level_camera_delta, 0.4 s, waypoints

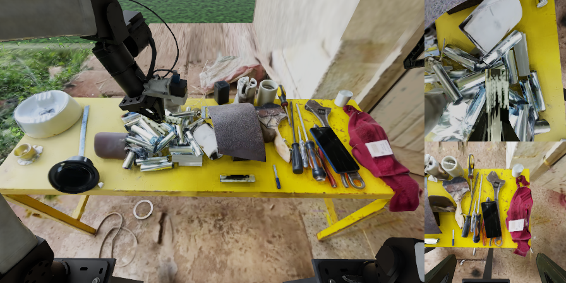R 359 164 285, 0 88 47, 100 0 0, 92. L -135 354 352, 33 94 -6, -19 1 -98, 16. Camera 463, 0 79 61, 100 0 0

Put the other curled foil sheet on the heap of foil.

R500500500 L481494547503532496494
